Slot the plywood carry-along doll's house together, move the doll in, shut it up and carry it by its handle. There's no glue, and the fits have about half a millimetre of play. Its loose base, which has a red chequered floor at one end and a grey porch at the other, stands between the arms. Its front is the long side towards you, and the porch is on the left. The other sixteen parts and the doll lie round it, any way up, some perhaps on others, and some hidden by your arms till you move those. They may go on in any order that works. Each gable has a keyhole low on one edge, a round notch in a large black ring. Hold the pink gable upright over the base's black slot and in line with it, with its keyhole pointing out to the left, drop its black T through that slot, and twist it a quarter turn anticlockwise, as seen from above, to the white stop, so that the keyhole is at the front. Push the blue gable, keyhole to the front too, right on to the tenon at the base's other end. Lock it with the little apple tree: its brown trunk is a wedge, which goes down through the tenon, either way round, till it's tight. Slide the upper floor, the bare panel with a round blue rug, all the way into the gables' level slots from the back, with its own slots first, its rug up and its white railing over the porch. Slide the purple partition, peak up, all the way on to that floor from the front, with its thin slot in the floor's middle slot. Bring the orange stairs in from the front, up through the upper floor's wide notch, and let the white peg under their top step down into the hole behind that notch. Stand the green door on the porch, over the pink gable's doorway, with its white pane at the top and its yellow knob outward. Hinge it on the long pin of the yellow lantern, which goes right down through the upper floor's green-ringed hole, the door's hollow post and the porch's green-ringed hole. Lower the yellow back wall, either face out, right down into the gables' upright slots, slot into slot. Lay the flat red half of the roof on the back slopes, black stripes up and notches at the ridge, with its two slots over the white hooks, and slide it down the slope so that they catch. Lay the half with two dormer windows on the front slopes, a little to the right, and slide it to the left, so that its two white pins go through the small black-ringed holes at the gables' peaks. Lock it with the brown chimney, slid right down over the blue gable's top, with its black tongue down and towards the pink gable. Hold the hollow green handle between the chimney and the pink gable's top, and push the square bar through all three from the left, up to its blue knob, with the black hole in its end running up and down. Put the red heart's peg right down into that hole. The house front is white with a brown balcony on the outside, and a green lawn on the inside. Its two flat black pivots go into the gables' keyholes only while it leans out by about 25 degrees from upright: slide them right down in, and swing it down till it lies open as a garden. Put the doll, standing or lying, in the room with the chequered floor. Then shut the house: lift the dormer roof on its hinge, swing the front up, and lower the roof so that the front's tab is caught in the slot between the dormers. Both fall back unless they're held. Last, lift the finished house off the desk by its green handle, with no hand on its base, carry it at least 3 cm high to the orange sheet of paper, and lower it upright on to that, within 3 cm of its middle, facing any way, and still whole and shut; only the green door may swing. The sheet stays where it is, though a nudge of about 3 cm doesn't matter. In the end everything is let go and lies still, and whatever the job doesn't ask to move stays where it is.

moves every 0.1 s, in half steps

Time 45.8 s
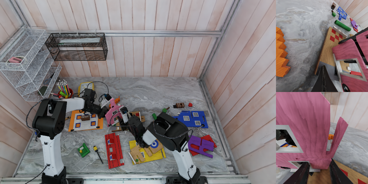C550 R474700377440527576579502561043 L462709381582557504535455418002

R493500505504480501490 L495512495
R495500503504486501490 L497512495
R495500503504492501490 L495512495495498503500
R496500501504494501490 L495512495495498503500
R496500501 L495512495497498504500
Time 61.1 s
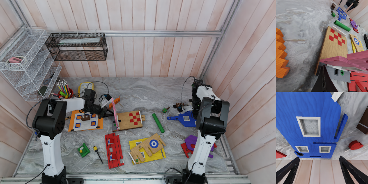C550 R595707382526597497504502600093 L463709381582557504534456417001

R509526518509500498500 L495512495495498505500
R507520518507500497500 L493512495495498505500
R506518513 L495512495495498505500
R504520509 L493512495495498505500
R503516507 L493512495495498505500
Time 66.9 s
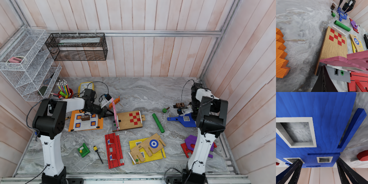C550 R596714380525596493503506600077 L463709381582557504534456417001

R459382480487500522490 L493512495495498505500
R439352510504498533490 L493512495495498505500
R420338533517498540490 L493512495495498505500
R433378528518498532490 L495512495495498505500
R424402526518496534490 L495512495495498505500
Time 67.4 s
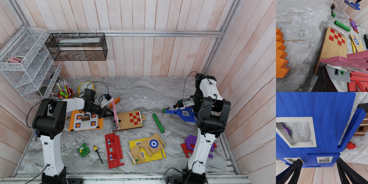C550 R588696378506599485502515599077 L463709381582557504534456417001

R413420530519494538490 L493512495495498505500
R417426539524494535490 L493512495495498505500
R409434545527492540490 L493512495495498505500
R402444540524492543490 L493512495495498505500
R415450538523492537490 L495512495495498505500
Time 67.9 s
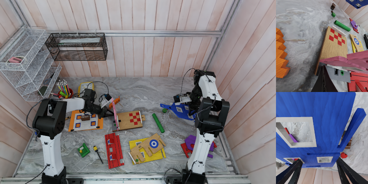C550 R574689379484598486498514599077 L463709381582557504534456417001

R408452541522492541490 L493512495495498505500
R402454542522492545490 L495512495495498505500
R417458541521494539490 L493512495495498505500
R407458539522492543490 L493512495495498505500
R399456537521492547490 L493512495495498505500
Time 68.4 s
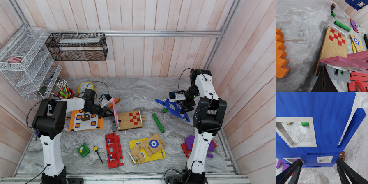C550 R561687380463592486493512599077 L463709381582557504534456417001

R415458536520494541490 L495512495495498505500
R408456535520494545490 L493512495495498505500
R401452535520496551490 L493512495495498505500
R418454535522496541490 L493512495495498505500
R410454533519496547490 L493512495495498505500
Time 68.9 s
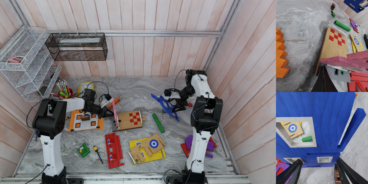C550 R547684381443581485488510599077 L463709381582557504534456417001

R404456532518498553490 L493512495495498505500
R393460534517498560490 L493512495495498505500
R387462535516498564490 L493512495495498505500
R388470539519498567490 L495512495495498505500
R391478544521500567490 L493512495495498505500
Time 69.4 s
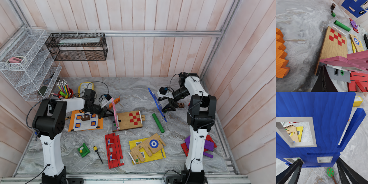C550 R531685382422560482485509598077 L463709381582557504534456417001

R400498541522502563490 L493512495495498505500
R408514541522502562490 L493512495495498505500
R425510538524502552490 L493512495495498505500
R442512535524504542490 L493512495495498505500
R453508530524504533490 L495512495495498505500
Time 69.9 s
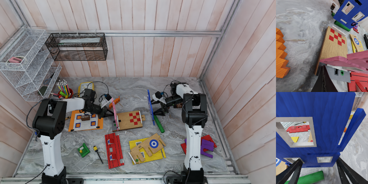C550 R519694382409538482484509598077 L463709381582557504534456417001

R460504525523502527490 L495512495495498505500
R464504526522502523490 L493512495495498505500
R467500524520500520490 L493512495495498505500
R471496521519500518490 L493512495495498505500
R476490520519500516490 L493512495495498505500
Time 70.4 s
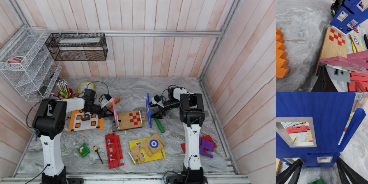C550 R516701381407531482484509598077 L463709381582557504534456417001

R478488518518502514490 L495512495495498505500
R478486516516502511490 L493512495495498505500
R479492514515500509490 L493512495495498505500
R479496512515498507490 L493512495495498505500
R479498512513498505490 L495512495495498505500
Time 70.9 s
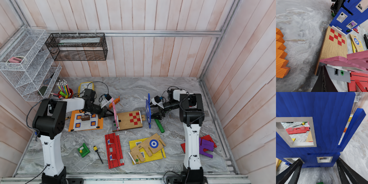C550 R515701381405527483485508599077 L463709381582557504534456417001

R481496513513498505490 L495512495495498505500
R481496513514498503490 L493512495495498505500
R481496513514498503490 L493512495495498505500
R481496513514498503490 L493512495495498505500
R481496513514496503490 L493512495495498505500
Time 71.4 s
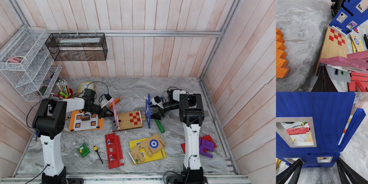C550 R514701381405526484485507599077 L463709381582557504534456417001

R486496511514496501490 L493512495495498505500
R492496511512498500490 L493512495495498505500
R500496512510500500490 L495512495495498505500
R502496511506500499490 L495512495495498505500
R502494509 L493512495495498505500
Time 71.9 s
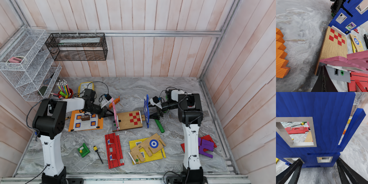C550 R512701382405527483483504599077 L463709381582557504534456417001

R502494509 L493512495495498505500
R503496505 L493512495495498505500
L495512495495498505500
L493512495495498505500
L493512495495498505500
R502500498495504503490 L493512495495498505500
R504500499493504503490 L495512495495498505500
R502500498493504503490 L495512495495498505500
R500500498493504503490 L493512495495498505500
R500500498493504503490 L493512495495498505500
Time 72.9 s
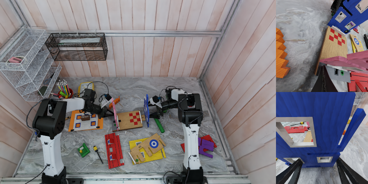C550 R512701383405528483483502599077 L463709381582557504534456417001

R501500496495504503490 L493512495495498505500
R500498498495504503490 L493512495495498505500
L493512495495498505500
L493512495495498505500
L493512495495498505500
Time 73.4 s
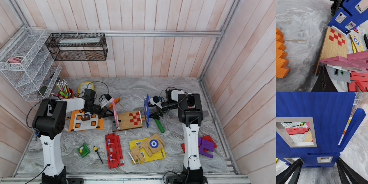C550 R512701382405525484485505599077 L463709381582557504534456417001

L495512495495498505500
L495512495495498505500
L493512495495498505500
L493512495495498505500
L493512495495498505500
R496498499 L493512495495498505500
R493498503 L493512495495498505500
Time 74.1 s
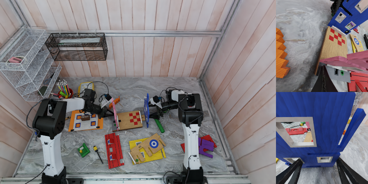C550 R512701382404525485485505599077 L463709381582557504534456417001

R489498502 L493512495495498505500
R489498502 L495512495495498505500
R487498502 L493512495495498505500
R484498499 L493512495495498505500
R482498497 L493512495495498505500
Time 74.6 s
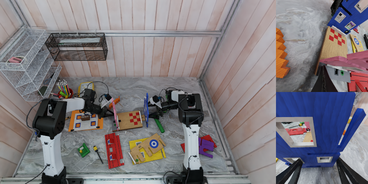C550 R512701383404525486487505599077 L463709381582557504534456417001

R481498494 L493512495495498505500
R483498495 L493512495495498505500
R483498495 L495512495495498505500
R483498495502494500490 L495512495495498505500
R485498493502494500490 L493512495495498505500
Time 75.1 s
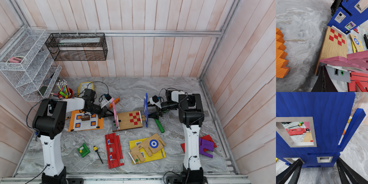C550 R511701383404526487488506599077 L463709381582557504534456417001

R485498493504494501490 L493512495495498505500
R485498493502494500490 L493512495495498505500
R485498495502494500490 L495512495495498505500
R485498495 L493512495495498505500
R487498495 L493512495495498505500
L493512495495498505500
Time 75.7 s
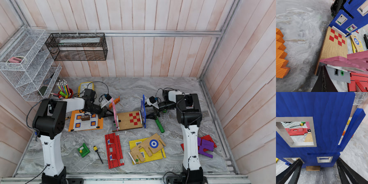C550 R507701381405527482483503598077 L463709381582556504534456417001

R515500507498506502490 L493512495495498505500
R515500507498506502490 L493512495495498505500
R513500507498506502490 L493512495495498505500
R511500506 L493512495495498505500
R507500504 L493512495495498505500
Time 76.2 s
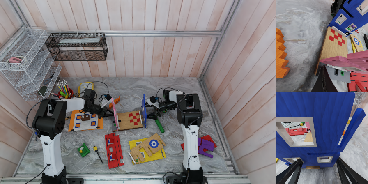C550 R508701382405527483484504599077 L463709381582556504534456417001

L493512495495498505500
L493512495495498505500
L493512495495498505500
L493512495495498505500
L493512495495498505500
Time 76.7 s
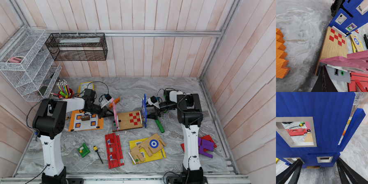C550 R509701382405526484485505599077 L463709381582556504534456417001

L493512495495498505500
R493500503 L493512495495498505500
R489500504 L493512495495498505500
R487500504 L493512495495498505500
R485500503504502501490 L493512495495498505500
R482500500 L493512495495498505500
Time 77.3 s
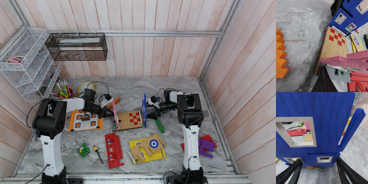C550 R509701382404525486487505599077 L463709381582556504534456417001

R477500502 L493512495495498505500
R474500497 L493512495495498505500
R471500492 L493512495495498505500
R473500493 L493512495495498505500
R473500493502494498490 L493512495495498505500
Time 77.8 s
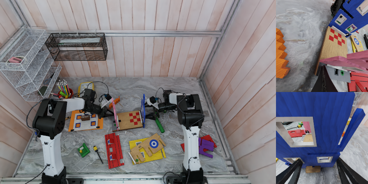C550 R506701382404524487488504599077 L463709381582556504534456417001

R485500495 L493512495495498505500
R495500497 L493512495495498505500
R495500497 L493512495495498505500
R495500497 L493512495495498505500
R496500497 L493512495495498505500
R496500497 L493512495495498505500
R496500497 L493512495495498505500
R496500499 L493512495495498505500
R496500499 L493512495495498505500
L493512495495498505500
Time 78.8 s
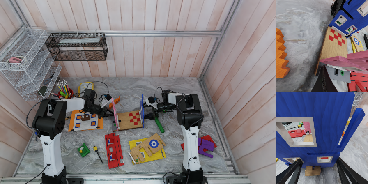C550 R505701381404525486487504599077 L463709381582556504534456417001

L493512495495498505500
L493512495495498505500
L493512495495498505500
R498500498500500500514 L493512495495498505500
R500500498500500500514 L493512495495498505500
